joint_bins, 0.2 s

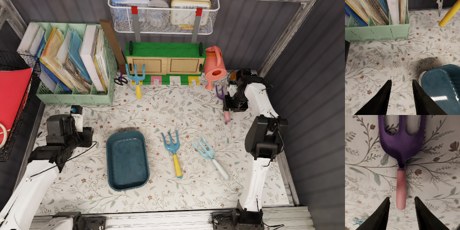R joints -6 138 120 -68 -3 -5, 487 -348 46, 8 5 -100, -1 -100 -5, 47. L joints -1 70 47 -26 2 5, 339 289 149, 64 -6 -77, -9 -100 0, 44. Camera 12 -1 908, 46 -7 -89, -4 -100 5

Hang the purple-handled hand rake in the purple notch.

128 132 129 129 128 129 128 128 128 128 128 128 128 120
